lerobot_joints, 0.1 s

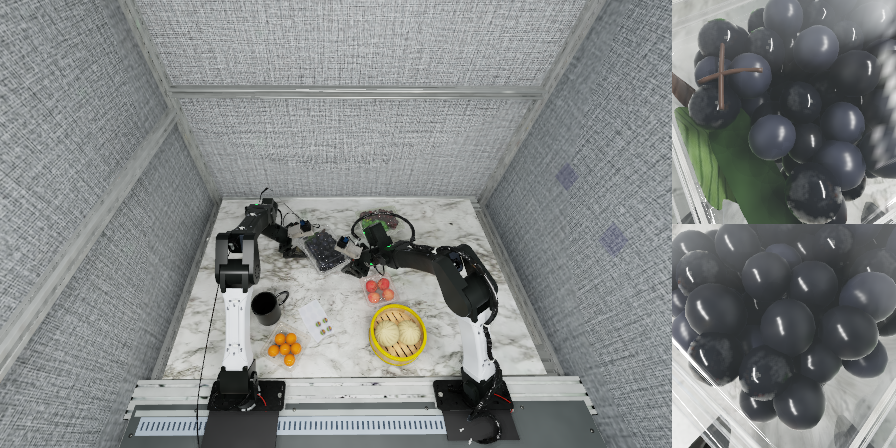R joints 31 122 78 -9 -27 -30, 400 24 30, 22 65 -73, 94 -34 -2, 58. L joints 0 140 113 -61 45 87, 473 181 37, 1 -71 -71, -100 -3 1, 82. Camera -114 69 889, 63 -1 -77, -1 -100 0
{"right_j1.pos": 30.6, "right_j2.pos": 122.2, "right_j3.pos": 77.9, "right_j4.pos": -8.9, "right_j5.pos": -26.6, "right_j6.pos": -29.9, "right_grip.pos": 64, "left_j1.pos": -0.2, "left_j2.pos": 140.5, "left_j3.pos": 112.9, "left_j4.pos": -60.9, "left_j5.pos": 44.9, "left_j6.pos": 87.2, "left_grip.pos": 90}

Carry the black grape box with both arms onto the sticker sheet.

{"right_j1.pos": 30.7, "right_j2.pos": 122.2, "right_j3.pos": 77.7, "right_j4.pos": -7.0, "right_j5.pos": -25.6, "right_j6.pos": -28.6, "right_grip.pos": 51, "left_j1.pos": -0.3, "left_j2.pos": 139.9, "left_j3.pos": 111.5, "left_j4.pos": -58.9, "left_j5.pos": 44.4, "left_j6.pos": 85.7, "left_grip.pos": 76}
